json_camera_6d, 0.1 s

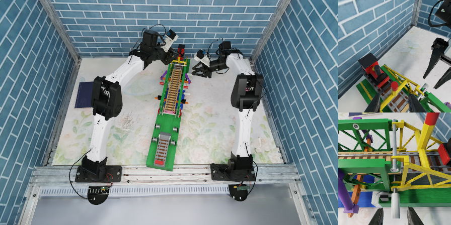R 139 -227 1009, -86 12 50, 17 -85 50, 31. L 28 -306 943, 72 -25 65, 60 70 -39, 36. Camera 890, 2 -49 -87
{"right": {"position": [0.139, -0.227, 1.009], "rotation": [-0.485, -0.517, -0.706, 0.174, -0.848, 0.501], "gripper": 0.031}, "left": {"position": [0.028, -0.306, 0.943], "rotation": [0.357, -0.666, -0.655, 0.597, 0.702, -0.389], "gripper": 0.036}}

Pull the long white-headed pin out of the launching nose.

{"right": {"position": [0.139, -0.227, 1.009], "rotation": [-0.485, -0.517, -0.705, 0.174, -0.848, 0.501], "gripper": 0.031}, "left": {"position": [0.038, -0.309, 0.952], "rotation": [0.348, -0.639, -0.685, 0.573, 0.724, -0.384], "gripper": 0.036}}
